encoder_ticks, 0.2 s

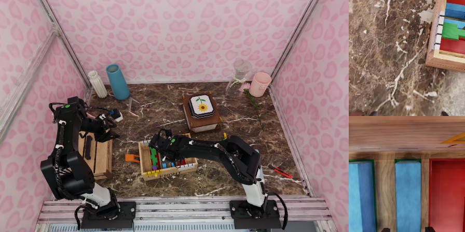R joints 62 116 82 -45 15 50, 230 45 44, 30 5 -95, 17 -98 0, 31. L joints 18 89 77 -75 38 87, 293 290 185, 22 -57 -79, -94 -35 -1, 54. Camera -136 20 940, 55 1 -83, -1 -100 -2
2753,3366,2979,1537,2220,2619,31,2255,3066,2919,1189,2477,3043,54

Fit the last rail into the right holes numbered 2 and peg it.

2753,3360,2981,1531,2213,2621,32,2258,3069,2924,1187,2472,3043,53
